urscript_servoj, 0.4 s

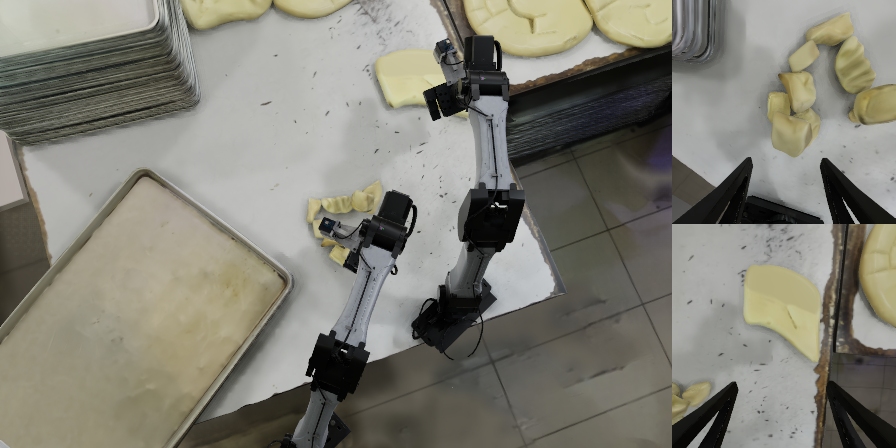R joints -44 111 104 -63 -8 -23, 337 -524 167, 34 -13 -93, -35 -94 0, 95. L joints -64 131 122 -81 -12 -85, 224 -154 101, 18 10 -98, 36 -93 -3, 70. Camera 96 46 1459, 15 -15 -98, -68 -73 0
servoj([-0.7693, 1.9399, 1.8080, -1.1001, -0.1428, -0.3994]) # right
rq_move(0) # right
servoj([-1.1142, 2.2818, 2.1232, -1.4207, -0.2030, -1.4887]) # left
rq_move(66) # left

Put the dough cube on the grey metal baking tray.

servoj([-1.0934, 2.2788, 2.0139, -1.2909, -0.2016, -1.4683]) # left
rq_move(67) # left
